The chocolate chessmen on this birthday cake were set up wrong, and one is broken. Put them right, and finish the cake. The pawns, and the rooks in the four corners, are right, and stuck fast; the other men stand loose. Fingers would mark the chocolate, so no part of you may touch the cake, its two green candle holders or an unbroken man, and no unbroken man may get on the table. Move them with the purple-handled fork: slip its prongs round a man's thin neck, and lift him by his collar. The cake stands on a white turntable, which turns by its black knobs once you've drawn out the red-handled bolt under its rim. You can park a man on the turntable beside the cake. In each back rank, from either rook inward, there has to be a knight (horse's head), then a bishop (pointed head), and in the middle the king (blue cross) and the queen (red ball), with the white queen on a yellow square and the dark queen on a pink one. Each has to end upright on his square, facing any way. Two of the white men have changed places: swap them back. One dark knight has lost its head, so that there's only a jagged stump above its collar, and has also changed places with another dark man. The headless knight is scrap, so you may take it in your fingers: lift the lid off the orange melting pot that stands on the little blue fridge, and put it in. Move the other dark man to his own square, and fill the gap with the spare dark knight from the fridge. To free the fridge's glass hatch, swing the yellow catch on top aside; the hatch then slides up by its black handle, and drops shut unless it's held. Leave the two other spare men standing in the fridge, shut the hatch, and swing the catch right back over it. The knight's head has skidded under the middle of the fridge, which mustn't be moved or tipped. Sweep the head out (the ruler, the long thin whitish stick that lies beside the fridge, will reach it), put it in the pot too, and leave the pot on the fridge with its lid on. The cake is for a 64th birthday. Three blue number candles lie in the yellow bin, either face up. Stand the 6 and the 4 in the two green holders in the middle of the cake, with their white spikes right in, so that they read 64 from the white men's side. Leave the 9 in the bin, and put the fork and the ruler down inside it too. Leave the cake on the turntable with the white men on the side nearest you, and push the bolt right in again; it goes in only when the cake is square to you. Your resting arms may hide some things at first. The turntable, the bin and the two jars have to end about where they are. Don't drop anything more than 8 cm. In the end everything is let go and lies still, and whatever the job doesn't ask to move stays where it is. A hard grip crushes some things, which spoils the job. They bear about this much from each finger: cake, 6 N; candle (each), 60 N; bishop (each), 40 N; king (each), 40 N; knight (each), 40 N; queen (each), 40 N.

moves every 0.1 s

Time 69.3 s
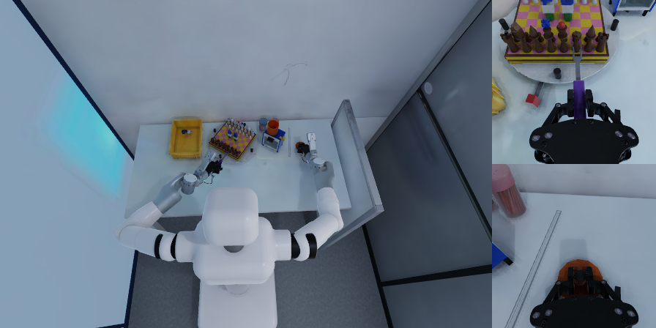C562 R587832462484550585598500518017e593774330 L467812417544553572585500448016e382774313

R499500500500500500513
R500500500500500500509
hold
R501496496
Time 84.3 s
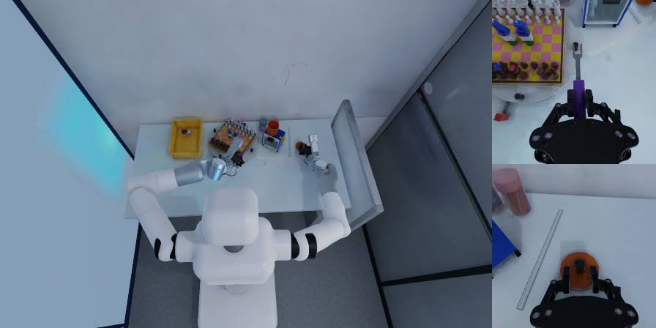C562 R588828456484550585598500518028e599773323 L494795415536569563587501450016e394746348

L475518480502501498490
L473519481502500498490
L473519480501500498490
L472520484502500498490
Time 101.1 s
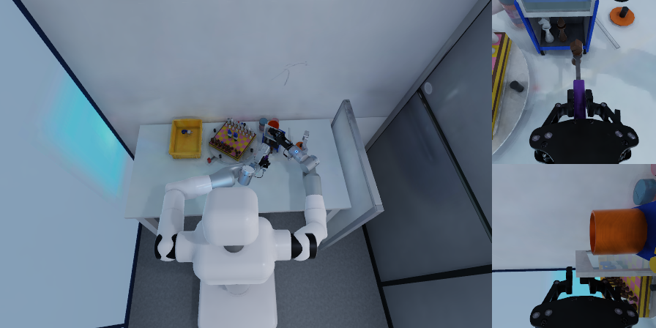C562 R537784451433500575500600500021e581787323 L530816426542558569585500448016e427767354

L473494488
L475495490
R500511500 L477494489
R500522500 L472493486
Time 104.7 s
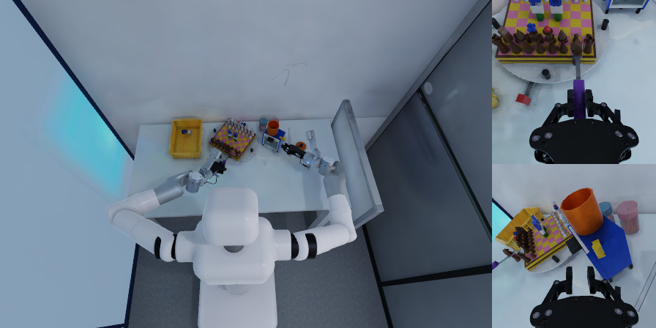C562 R555800440432533565573539556021e604770318 L473808414542559569586500449016e378756326

R507496511509496483500
R505496510508496485500
R505496509507497488500
R505498507505498490500
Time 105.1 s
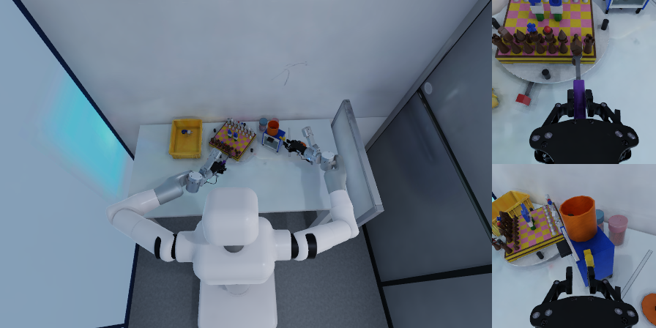C562 R557798444436538566575517563021e605767321 L473808414542559569586500449016e378756326

R503500504502499494500
R502500504503499494500
R503500505504498492500e498500503
R503499506505498491500
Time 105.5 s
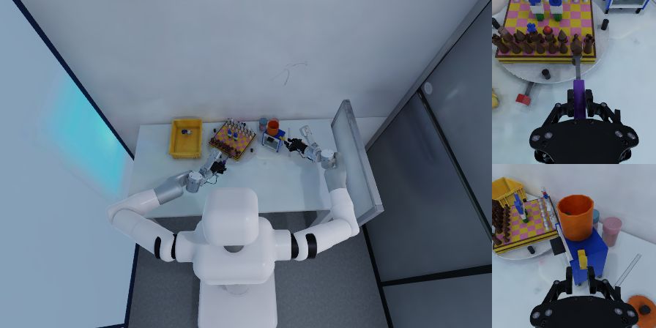C562 R559797445439542567575505566021e605766322 L473808414542559569586500449016e378756326

R502497506505498493500
R500499503502499497500
hold
R501503500
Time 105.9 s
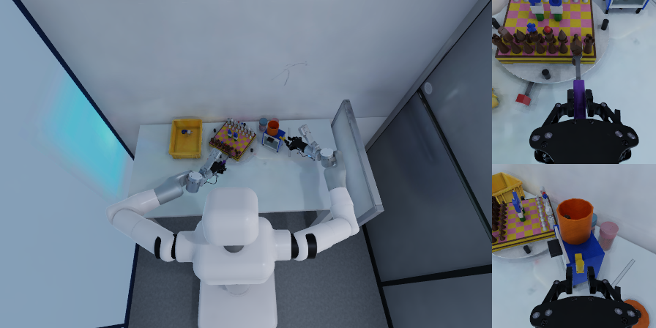C562 R559796446439542567574500567021e605765323 L473808414542559569586500449016e378756326

R501503500
R500503500
hold
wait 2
L504501506
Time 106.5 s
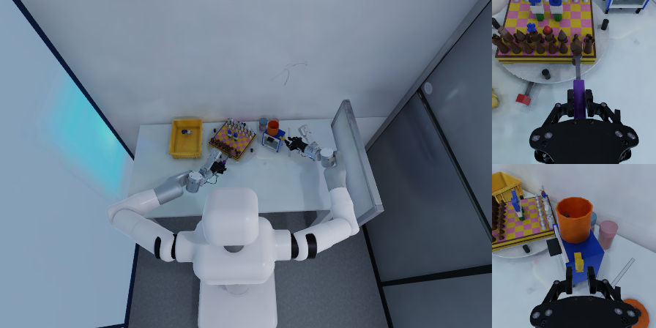C562 R559797447439542567574500567021e605765323 L473809414542559569586500449016e379756327

L508502512
L510501515
L509500515
L506501511
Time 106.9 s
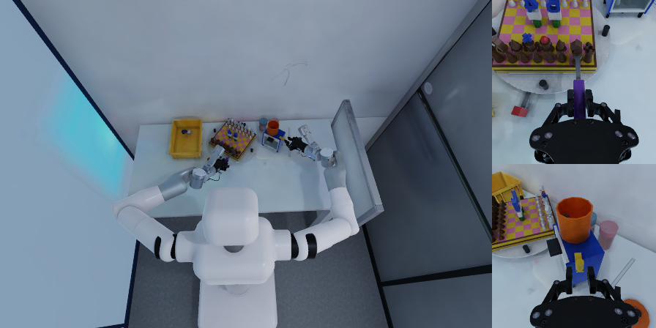C562 R559797447439542567574500567021e605766323 L476810420542559569586499449016e382758331

L504502507
L501502503
L501502501
L500503501
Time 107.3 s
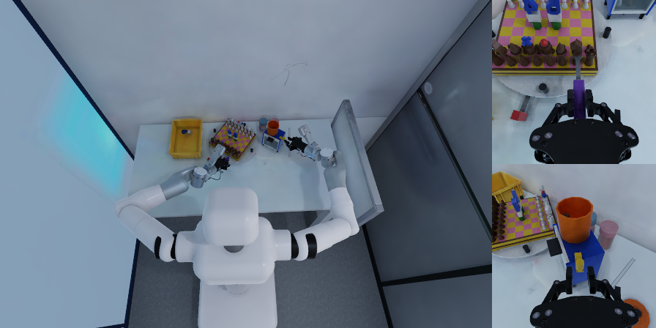C562 R559797447439542567574500567021e605766323 L477810421542559569586500449016e383759332

L500504500
L499505499
L499505499
L497504497
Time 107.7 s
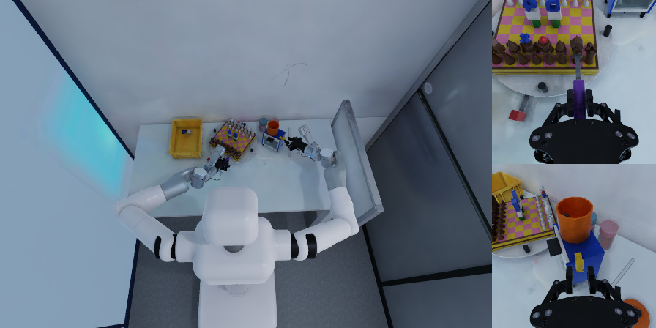C562 R559797446439542567574500567021e605766323 L477812421542559569586500449016e383759332

L496502495
L495500493
L496500493
L496500494
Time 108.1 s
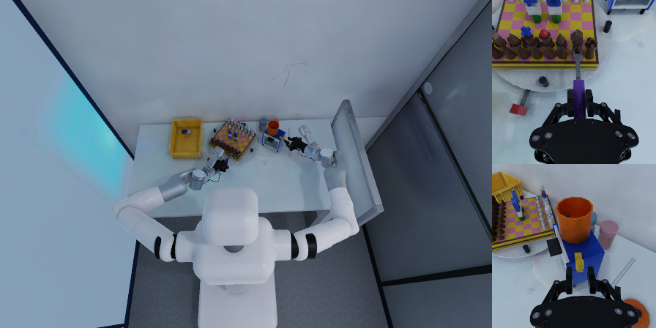C562 R559797446439542567574500567021e605766323 L475812418542559569586499448016e382759330

L497500496
L498500499
hold
hold
R496502505 L498501498
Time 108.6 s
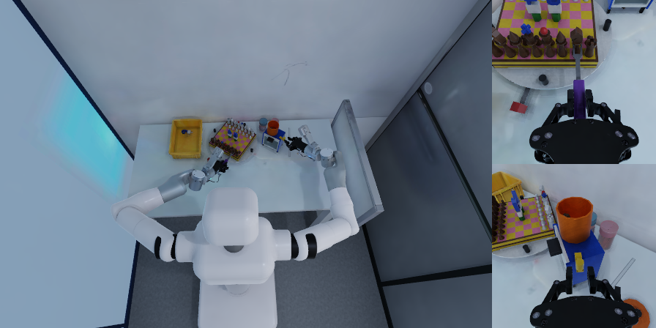C562 R559797447439542567574500567021e605766323 L475812418542559569586499448016e380758329

R492505509 L496501495
R490505511 L485501488
R491504511 L474499482501501500490
R494501508 L480500486
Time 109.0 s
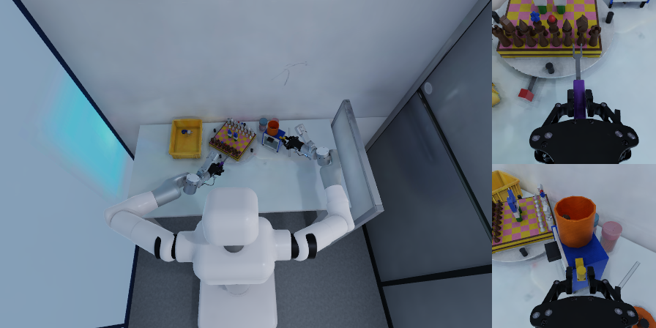C562 R555800450439543567574500567021e602768326 L468812413542558570585500448016e376755323

R495498502501505500500 L478501490501502499490
R496497499501510499500 L472500491501503499490
R493499494500510500500 L461502491501502500490
R494499495500511500500 L464500491502503499490
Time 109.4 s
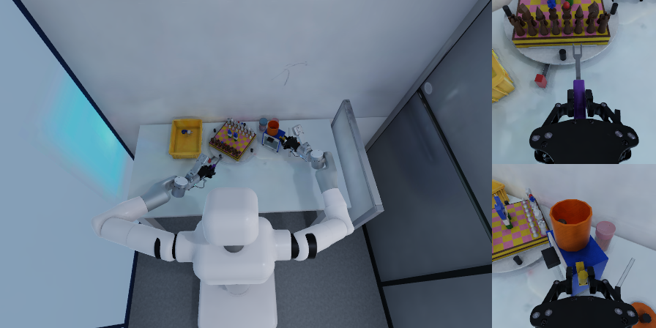C562 R554800451450543576583500555021e601770323 L457812409547555569583500444016e370749313

R493499496500511500500 L463501491501502499490
R491498496500510500500 L463501491501502500490
R491498497500510501500 L465501492501502500490
R492498498501508501500 L469502494500501500490
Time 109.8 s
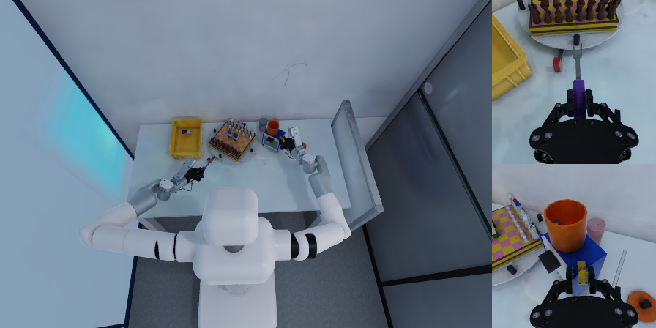C562 R552800450463543583591499541021e599775319 L444811406550554568580500440016e366742303

R493498499501506501500 L475502495500501500490
R494499499500505500500 L480501496501501500490
R495498499500504500500 L484501497
R495498499500503501500 L487501497500501500490
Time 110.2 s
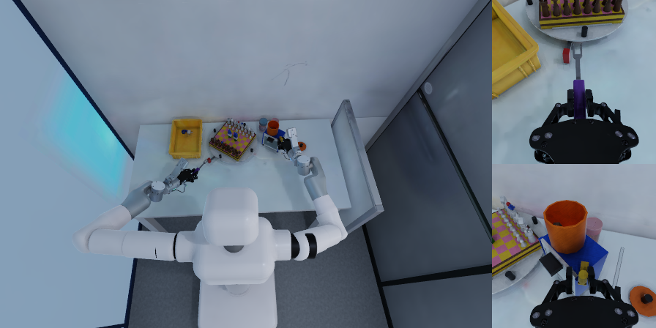C562 R551800450470543585594499533021e596778319 L437812404552553567579500439016e365739299

R497498499 L493501498
R495498500500507500500 L496501500
R494498502500513500500
R489497500501509501500
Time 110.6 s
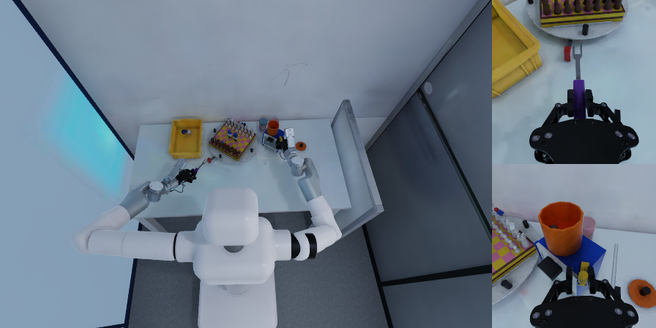C562 R550800450481543588598499521021e591782319 L436812404552553567579500439016e365738298

R492497501501510501500
R494498503500513500500
R491498502500509501500
R493497501501505501500
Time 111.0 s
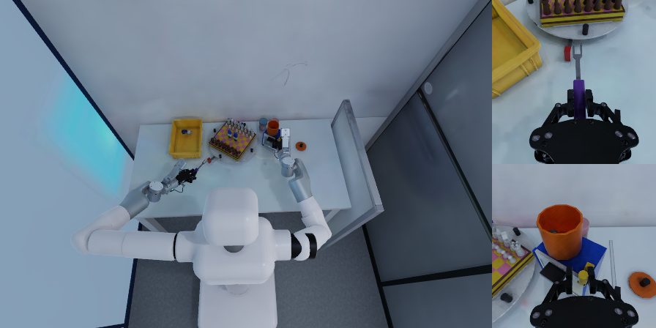C562 R548800451495543590600499506021e584787320 L436812404552553567579500439016e365738298

R497497501501504500500
R498497501
R498497501
R499498500
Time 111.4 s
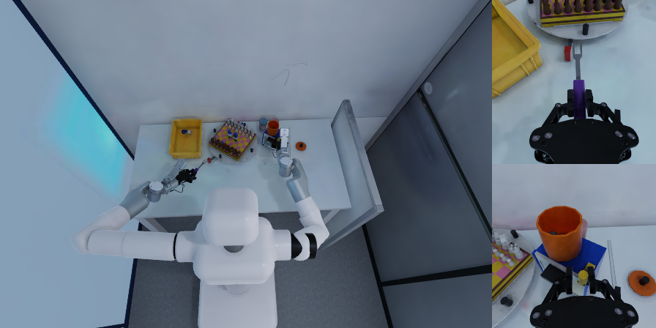C562 R547800451497542591600499504021e582788320 L435812404552553567579500439016e365738298

R499498500
R499498500
R499498500
R499498500
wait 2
R501498500
R503498499
R500495485499499500500
R497492472498497500500
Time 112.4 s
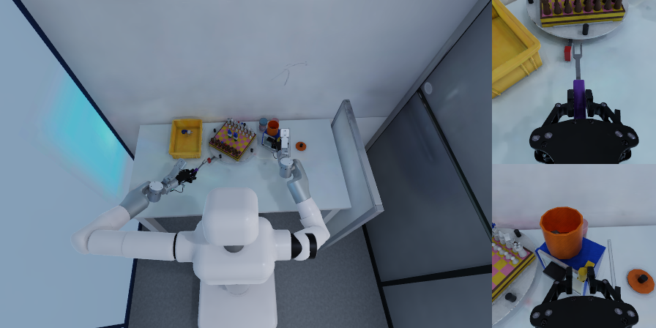C562 R546798447495543590600500505021e583788319 L435812404552553567579500439016e365738298

R485499471497490499500
R479508476496485497500
R476513481495482497500
R476514485495482497500
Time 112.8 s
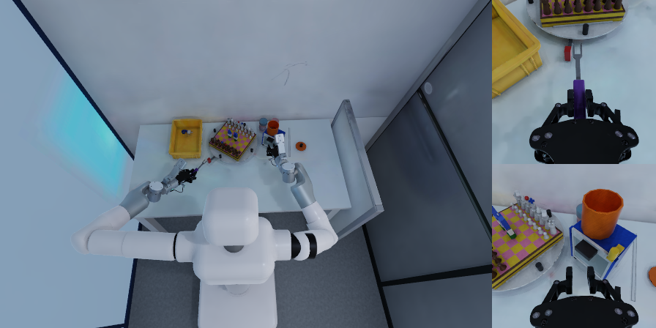C562 R536800437475548584596499528021e590785315 L435812404552553567579500439016e365738298

R479515493496483496500
R480518499495483496500
R482521506495484496500
R482520511496484496500
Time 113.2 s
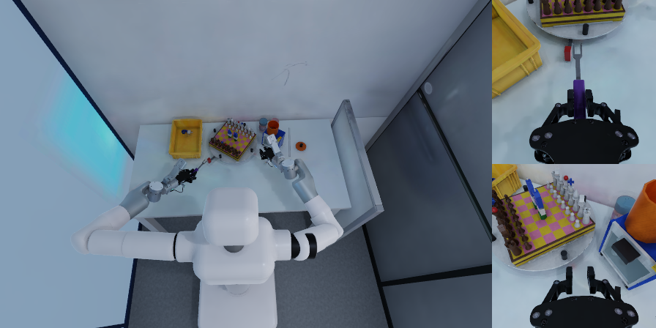C562 R525807436456554572585498553021e594779321 L435812404552553567579500439016e365738298

R484520513496485497500
R489517514496488497500
R491515513497490498500
R496508509499495499500
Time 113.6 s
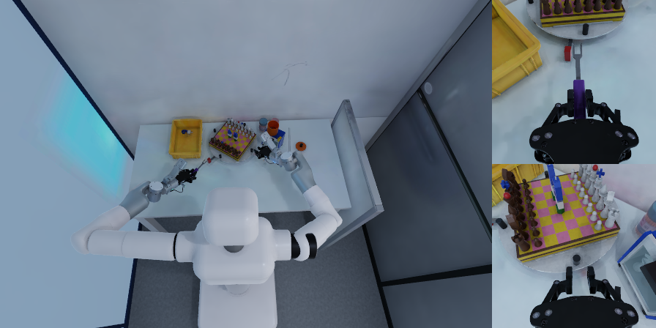C562 R519813440446558561574499567021e592775331 L435812404552553567579500439016e365738298

R499507507499496498500
R496508506498495498500
R496508507498496499500
R497506506499496499500
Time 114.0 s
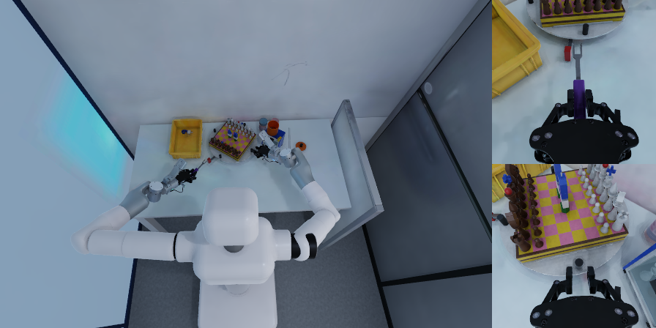C562 R516816442442560555569499572021e590773335 L435812404552553567579500439016e365738298

R499506505499497499500
R499506505499497499500
R498506505499497499500
R499506505499497499500
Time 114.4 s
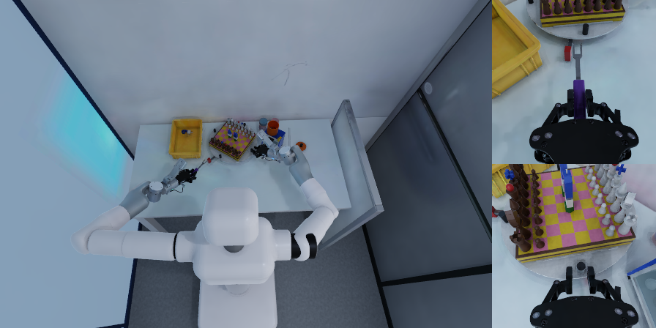C562 R514818443440561551565500576021e588772338 L435812404552553567579500439016e365738298

R500504504
R503502503
R503501501
R503502501
R503502501
R503502501
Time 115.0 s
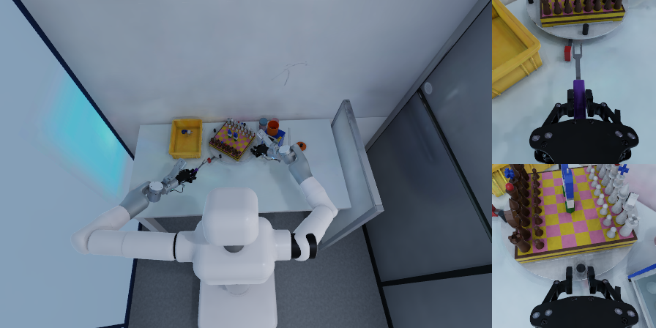C562 R514818444439562550564500577021e587771339 L435812404552553567579500439016e365738298

R503501501
R502501501
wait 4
R497506503
R494512505
R491515505
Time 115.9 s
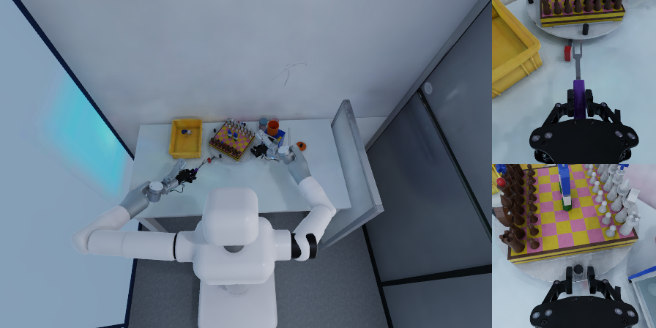C562 R513822446440562551564500577021e586772340 L435812404552553567579500439016e365738298

R491515506
R487509494500506500500
R482503482500511500500
R474501473500511502500
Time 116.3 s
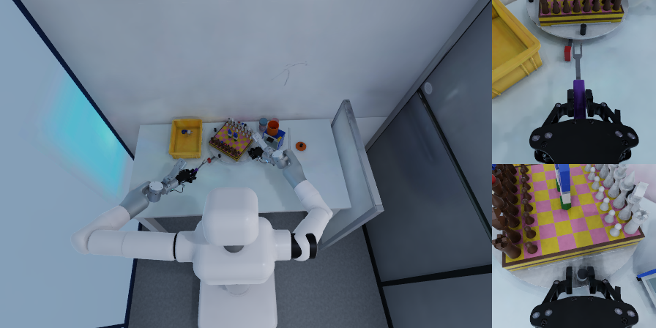C562 R509824444448562558573498568021e582777337 L435812404552553567579500439016e365738298

R471501473499512502500
R468501475499513502500
R466500478499512502500
R466500481499512502500
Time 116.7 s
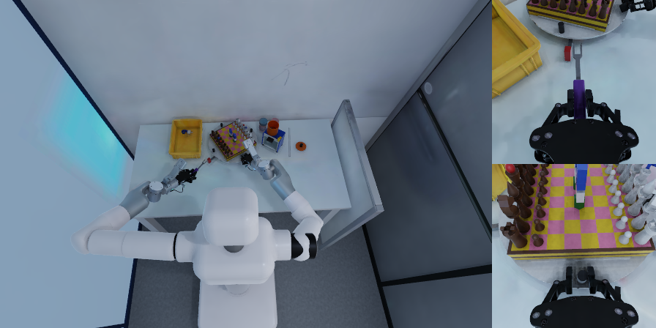C562 R499825436461562568585498552021e573787329 L435812404552553567579500439016e365738298

R466499484500513502500
R464500487499514503500
R463500490499513503500
R464501494499513502500
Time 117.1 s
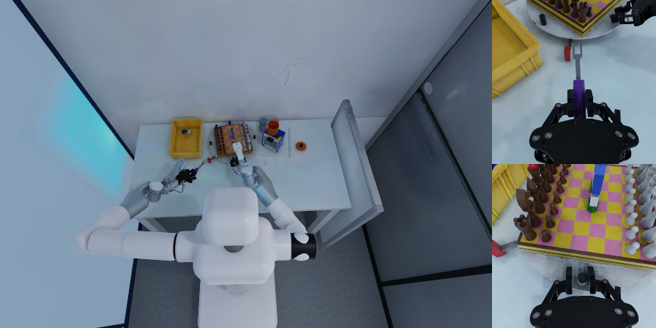C562 R487824432475561575594498533021e555794324 L435812404552553567579500439016e365738298

R466502497499514501500
R466502500499514502500
R465502502499513502500e459491509
R468502505499513501500e473482526
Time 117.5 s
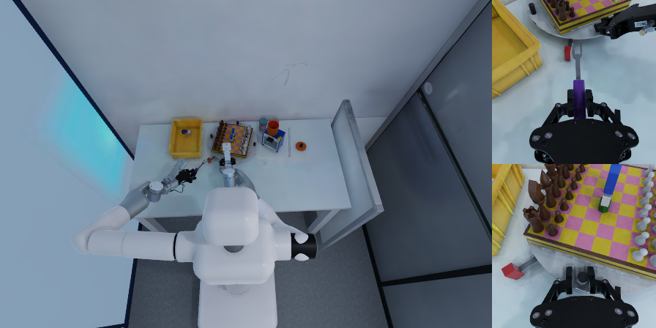C562 R475825433491562578599500511021e538793326 L435812404552553567579500439016e365738298

R471499508500511500500
R480497508501507499500
R489496507501503498500e498481526
R493497505501502498500
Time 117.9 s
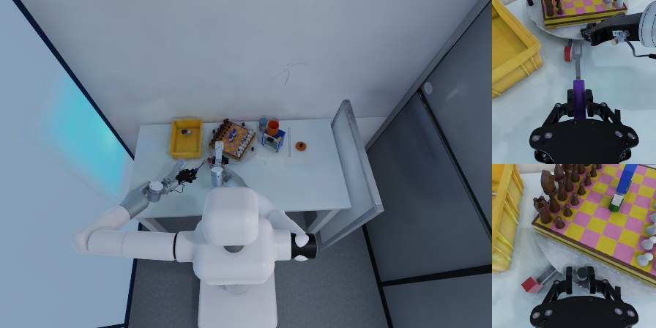C562 R468825435499562578600500501021e534785337 L435812404552553567579500439016e365738298

R497495502
R500495499
R500486492e508499504
R500478486e510499503
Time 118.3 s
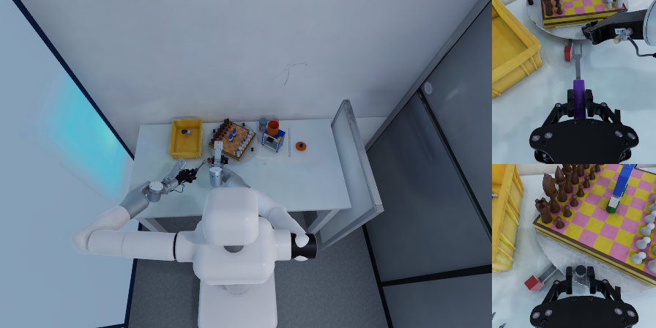C562 R468822433501562578600499500021e535783340 L435812404552553567579500439016e365738298

R498481492
R497493497
hold
hold
R514497495499495500500
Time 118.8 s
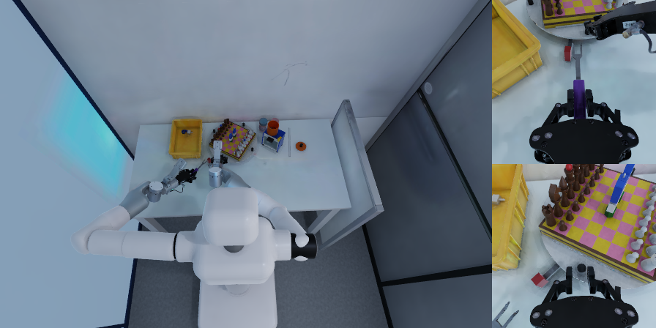C562 R468818431499562579600499502021e539784340 L435812404552553567579500439016e365738298

R527493490500490500500
R532493491500490501500
R530493489500489501500
R532490490500488501500
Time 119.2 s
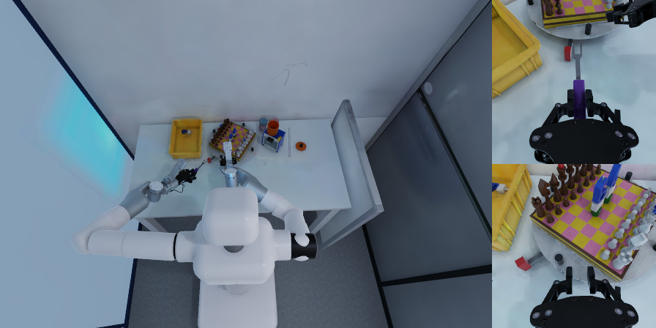C562 R480815427485562577598500519021e558786338 L435812404552553567579500439016e365738298

R531492490500489500500
R532491492501489500500
R533492492500487500500
R531494495500491500500
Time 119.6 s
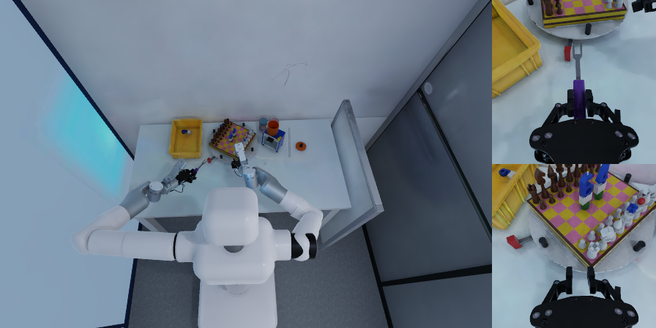C562 R492813424472562573593500536021e578782334 L435812404552553567579500439016e365738298

R531494501501489500500e538484490
R532495502501484500500
R528496506501492499500
R524499513501492499500
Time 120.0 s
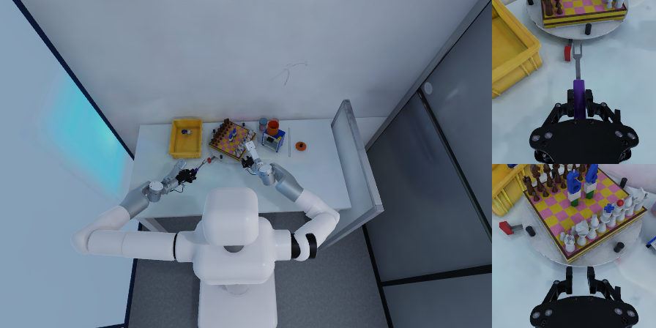C562 R502811425459561567585501552021e591774332 L435812404552553567579500439016e365738298

R522503516500485500500
R533508529500487498500
R524509532500489499500
R517508528501491499500
